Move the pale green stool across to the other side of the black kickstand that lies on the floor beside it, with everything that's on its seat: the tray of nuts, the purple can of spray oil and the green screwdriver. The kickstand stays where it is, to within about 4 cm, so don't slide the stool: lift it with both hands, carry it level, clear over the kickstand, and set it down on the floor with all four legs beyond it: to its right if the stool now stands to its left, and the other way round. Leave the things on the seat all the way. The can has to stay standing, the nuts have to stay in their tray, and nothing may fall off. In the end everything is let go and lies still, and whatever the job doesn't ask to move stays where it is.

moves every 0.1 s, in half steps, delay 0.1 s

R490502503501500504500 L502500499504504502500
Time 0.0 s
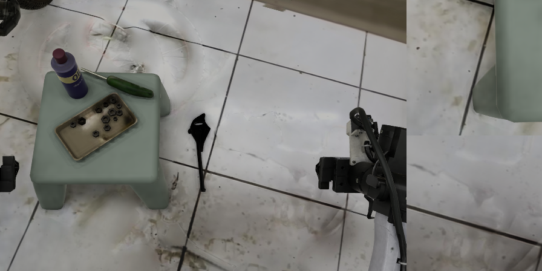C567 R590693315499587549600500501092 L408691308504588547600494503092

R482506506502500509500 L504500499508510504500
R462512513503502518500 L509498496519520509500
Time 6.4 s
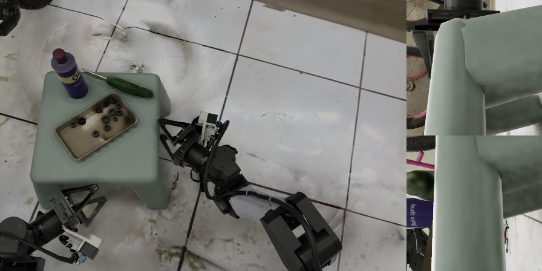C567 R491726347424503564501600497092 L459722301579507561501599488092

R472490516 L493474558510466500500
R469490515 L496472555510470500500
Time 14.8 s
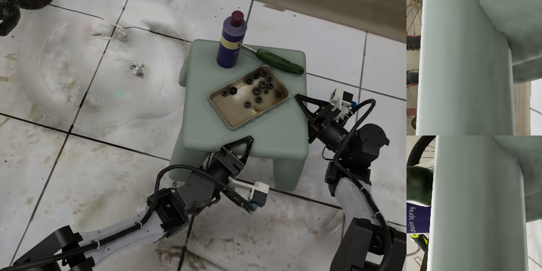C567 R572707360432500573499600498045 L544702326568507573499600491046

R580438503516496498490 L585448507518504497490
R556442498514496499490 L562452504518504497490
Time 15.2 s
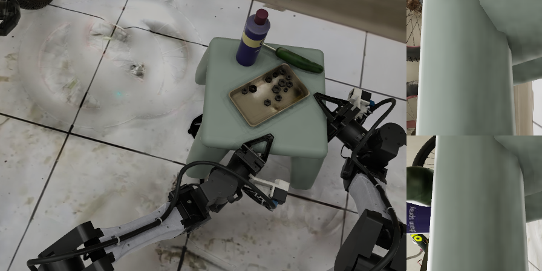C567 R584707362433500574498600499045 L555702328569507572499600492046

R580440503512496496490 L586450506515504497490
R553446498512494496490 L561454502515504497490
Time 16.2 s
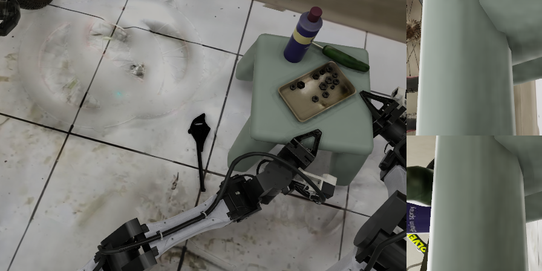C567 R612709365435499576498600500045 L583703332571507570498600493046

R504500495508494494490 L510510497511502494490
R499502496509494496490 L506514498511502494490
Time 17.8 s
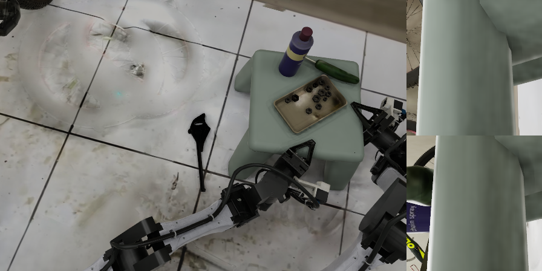C567 R614725366433500574499600500045 L585720332570506571500600492046

R499510488 L502502496
R501510487 L503502498
R501510487 L503502498
R499510488 L502502496
R499510488 L503502498
R499510488 L503502498
R499510488 L502502496
R499510488 L502502496
R499510488 L503502498
R499510488 L502502496
R499510488 L502502496
R500510490 L502502496
R500510490 L502502496
R499510488497500502540 L502502496500504500540
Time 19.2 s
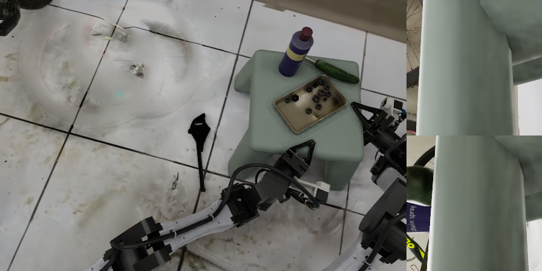C567 R614725366433500574499600500045 L585720332570506571500600492046

R499510488497500502540 L503502498500504500540
R500508490498500501539 L503502498500504500538
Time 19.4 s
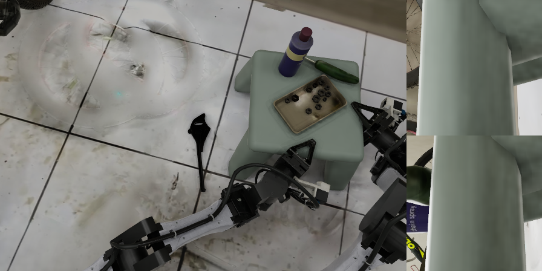C567 R614726366433500575498600498067 L585720332570506571499600492068

R498498494500498497508 L502500499500502500508
R495498496
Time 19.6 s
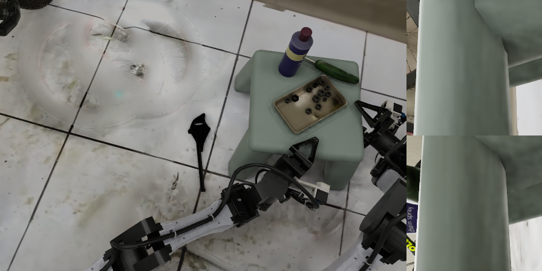C567 R614728365434501575496600496089 L585721332570507571499600492089

R495490496508498494500
R495482496511498492500 L500496500
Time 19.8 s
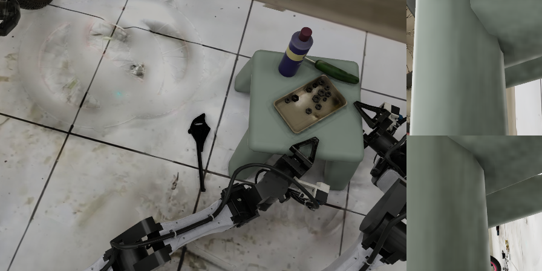C567 R614729365434502575495600493090 L585721332570507571498600492090

R495486496505498496500 L500496500
R502488493500502500500 L497492492
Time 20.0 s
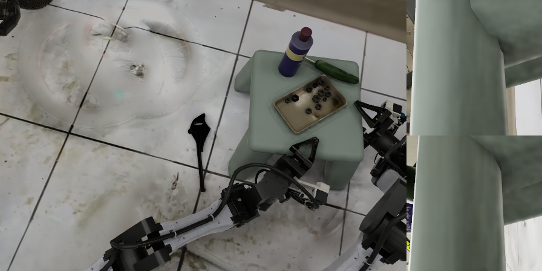C567 R614728365434501575498600498090 L585721332570507571498600492090

R510482493503508498500 L497488485
R526478488505518496500 L490482470
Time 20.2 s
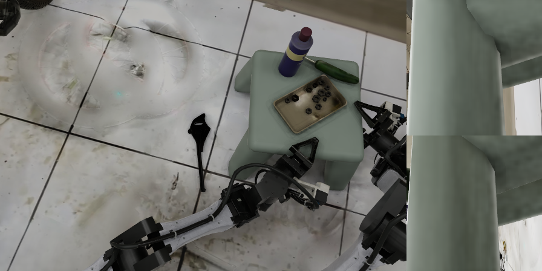C567 R615728365434501575497600496090 L585723332570508571497600491090

R539474486505528496500 L485460456502502493500
R549466486505536496500 L480442450504500492500
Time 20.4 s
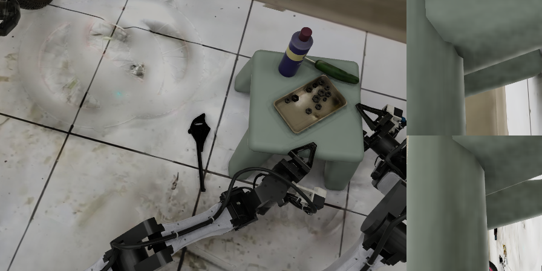C567 R617730363437501578496600495090 L585726329571510570495599490091

R551462488506538495500 L480440450504500492500
R537464493506530495500 L482444469504496492500
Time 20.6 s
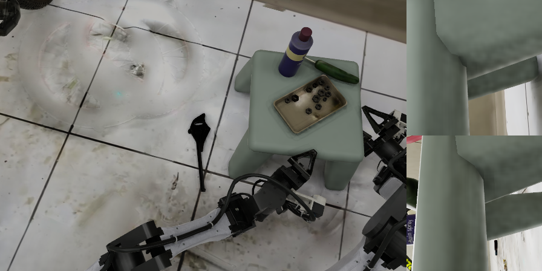C567 R621729362444502583496600495090 L585725324572511568495599490091

R531468495505526496500 L479448481504494492500
R528472494505524496500 L476454488504492492500
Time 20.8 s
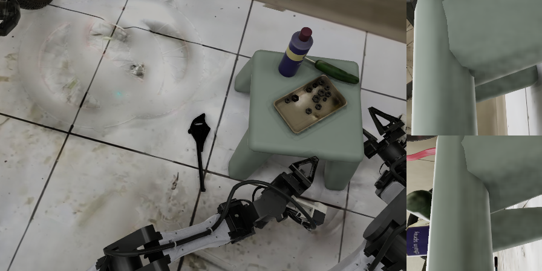C567 R624728361449502586496600496090 L585724321573511567494599490091

R528470494505522496500 L475458486504494492500
R525470494506520495500 L479454485504494489500
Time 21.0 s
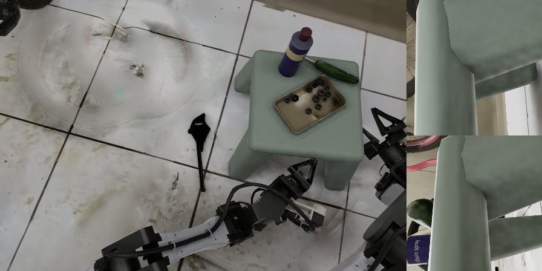C567 R626729360454502589496600495090 L584723319573511568494599490091

R516470495506516495500 L483454490504494489500
R514470495506514495500 L484454492504494492500
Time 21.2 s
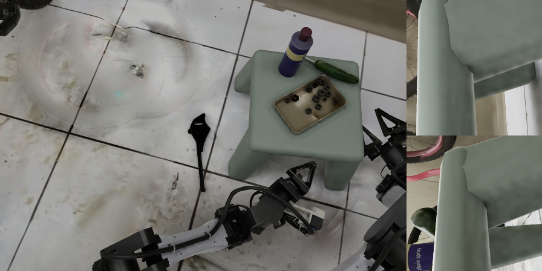C567 R629729360458502591496600495090 L583724317573510568495599491091

R515470494506514495500 L482454493504494492500
R518468494506516495500 L480454490504494492500
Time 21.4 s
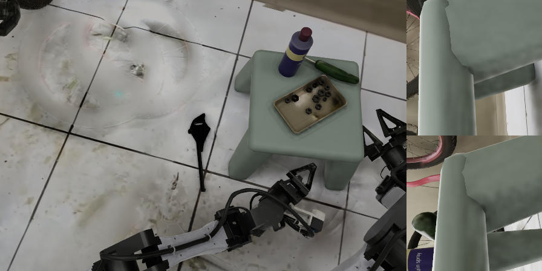C567 R630729360461503592496600495090 L583724316573510568495599491091

R518468494506514495500 L480452490503494490500
R512468496506510495500 L484454495504494492500
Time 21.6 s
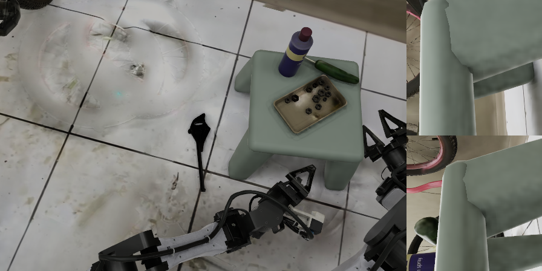C567 R632729359465503594496600495090 L582724315573510568494599491091

R505470496506508495500 L486454501503494490500
R500470497506504495500 L486456505503494490500
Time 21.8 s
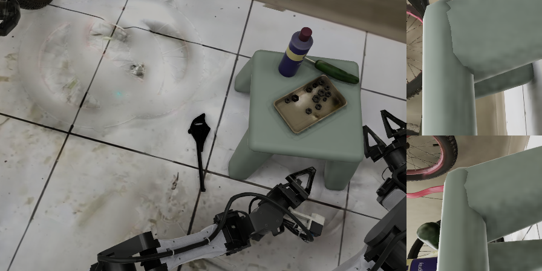C567 R633729359467503594496600495090 L582723314573510568494599491091

R498470497506504495500 L485456506503496490500
R498468497506502495500 L485456506503496490500
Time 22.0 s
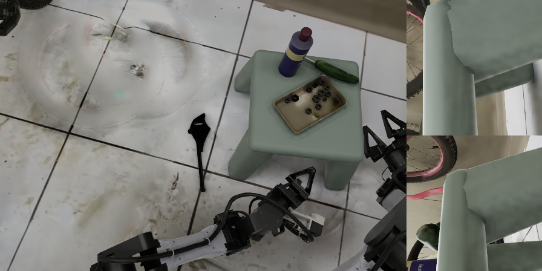C567 R633729359467503594496600495090 L582723314572510568494599491091

R498468497506502495500 L486456505503496490500
R498468497506502495500 L488454507504496489500
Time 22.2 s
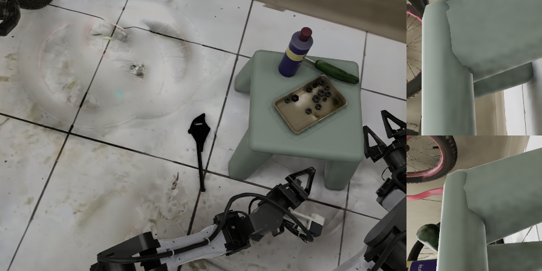C567 R633729359468503595496600495090 L582723314572511568494599491091

R498470497506502495500 L488454507504496489500
R498470497506502495500 L488456507504496492500
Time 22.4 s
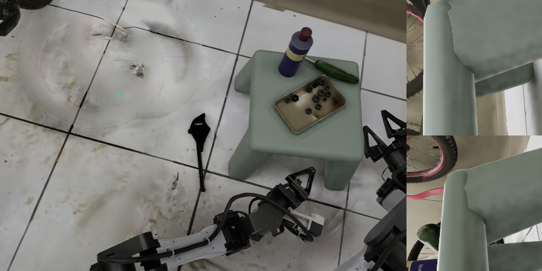C567 R633729359468503595496600495090 L582723314572510568495599491091

R498470497506502495500 L488460507504496492500
R498470497506502495500 L488458507504496492500
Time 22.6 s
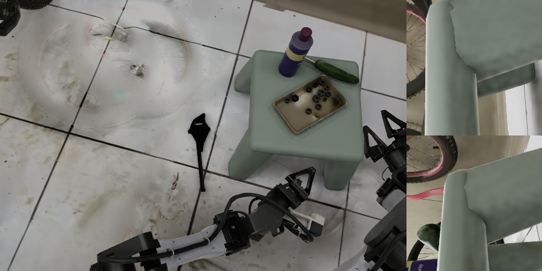C567 R633729359468503595496600495090 L582723314572510568495599491091

R498470497506502495500 L488460507504496492500
R499474498506502495500 L488458507504496492500
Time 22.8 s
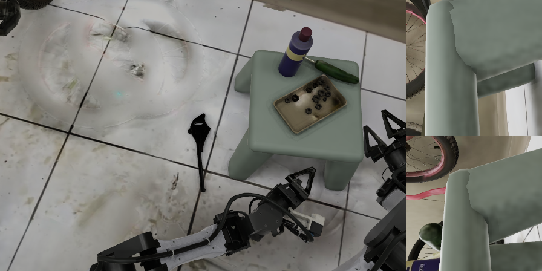C567 R633728359468503595496600496090 L582723314572510568495599491091

R500486500 L488458507504496492500
L488460507504496492500
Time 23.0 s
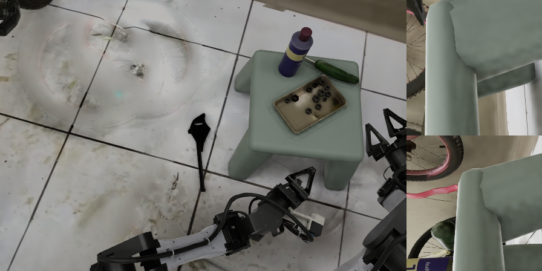C567 R633725358468501595498600498090 L582723314572510568495599491091

L488458507504496492500
L488460507504496492500
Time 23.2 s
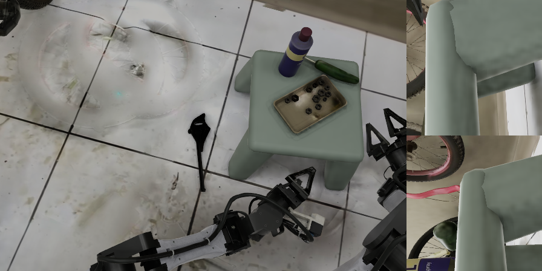C567 R633725358469501595498600498090 L582723314572510568495599491091

L488458507504496492500
L488460507504496492500
R500500500 L500500500500500500500
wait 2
L498496501
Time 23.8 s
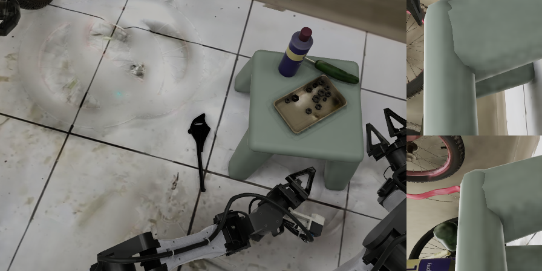C567 R633725358469501595498600498090 L582723314572510568495599491091

L498496501
L497496502
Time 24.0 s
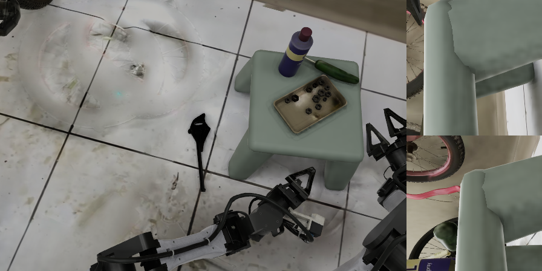C567 R633725358469501595498600498090 L582723314572510568495599491091

L498496501
L498496501
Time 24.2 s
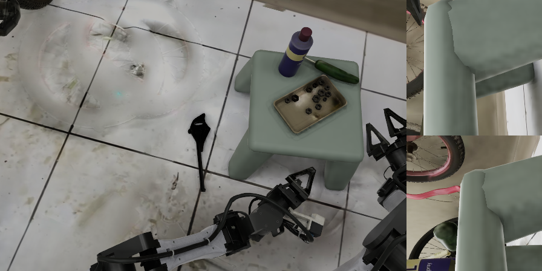C567 R633725358469501595498600498090 L582723314572510568495599491091

L498496504
L497496502
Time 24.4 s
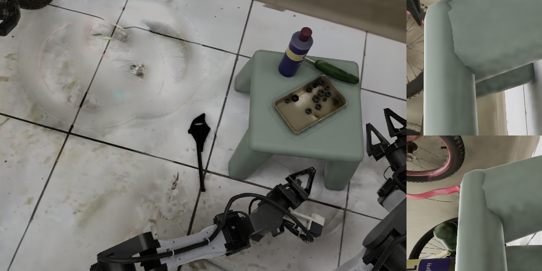C567 R633725358469501595498600498090 L582723314572510568495599491091

L498496501
L498496504
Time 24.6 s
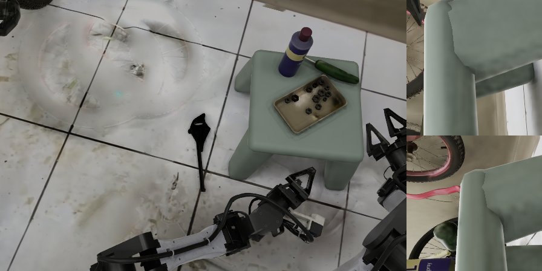C567 R633725358469501595498600498090 L582723314572510568495599491091

L498496504
L497496502
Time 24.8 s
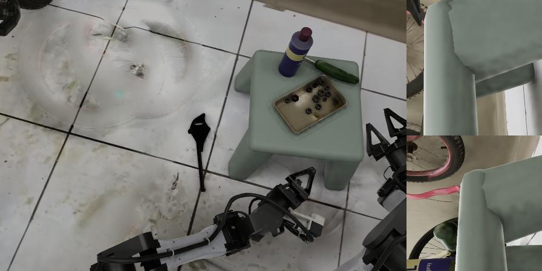C567 R633725358469501595498600498090 L582723314572510568495599491091

L497496502
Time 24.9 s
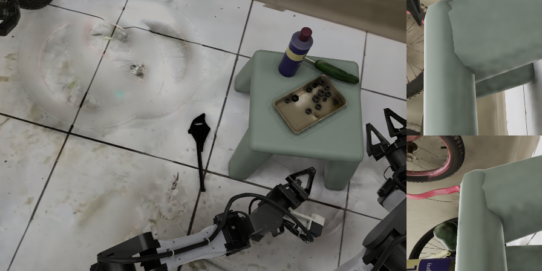C567 R633725358469501595498600498090 L582723314572510568495599491091

done
